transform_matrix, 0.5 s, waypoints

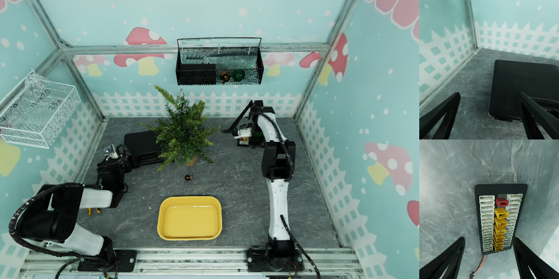R 535 -294 45, 20 -1 -98, 98 -7 20, 73. L 389 343 111, 91 33 -27, 34 -94 0, 91. Camera -124 -66 873, 63 0 -78, 0 -100 0
right matrix: 0.069 0.978 0.197 0.535 0.998 -0.067 -0.014 -0.294 0.000 0.198 -0.980 0.045; gripper: 0.073
left matrix: 0.253 0.341 0.905 0.389 0.094 -0.940 0.328 0.343 0.963 0.002 -0.270 0.111; gripper: 0.091

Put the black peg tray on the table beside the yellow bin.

right matrix: 0.063 0.977 0.202 0.540 0.998 -0.062 -0.013 -0.295 -0.001 0.203 -0.979 0.025; gripper: 0.075
left matrix: 0.252 0.341 0.906 0.389 0.094 -0.940 0.328 0.343 0.963 0.003 -0.269 0.111
